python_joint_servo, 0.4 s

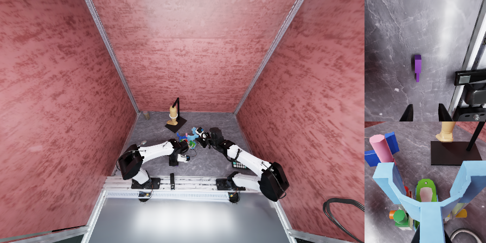R joints 32 70 43 -8 -19 -14, 284 -67 178, 49 67 -55, 82 -57 3, 14. L joints -55 89 59 -66 4 31, 124 111 74, -11 5 -99, -99 -8 11, 28. Camera -130 52 873, 64 0 -77, 1 -100 1
right.servo_j([0.560, 1.228, 0.754, -0.138, -0.323, -0.240])
right.gripper.move(0.014)
left.servo_j([-0.956, 1.554, 1.022, -1.148, 0.066, 0.546])
left.gripper.move(0.028)

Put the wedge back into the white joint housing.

right.servo_j([0.575, 1.210, 0.739, -0.128, -0.305, -0.229])
right.gripper.move(0.000)
left.servo_j([-1.041, 1.629, 1.028, -1.055, -0.032, 0.495])
left.gripper.move(0.029)
